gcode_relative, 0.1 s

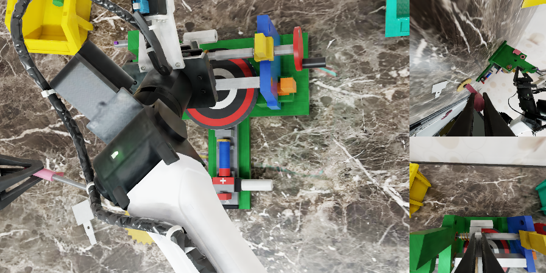R 450 24 133, 67 3 -74, 5 -100 0, 10. L 286 281 98, 27 -74 -61, 65 -33 68, 15. Camera 299 -189 692, 7 32 -95, 3 -95 -32

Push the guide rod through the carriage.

T1 G91 G1 X0.0 Y0.0 Z0.0 A0.0 B0.0 C0.0 S0.0
T2 G91 G1 X12.0 Y7.5 Z-1.9 A0.3 B-0.5 C1.6 S0.0
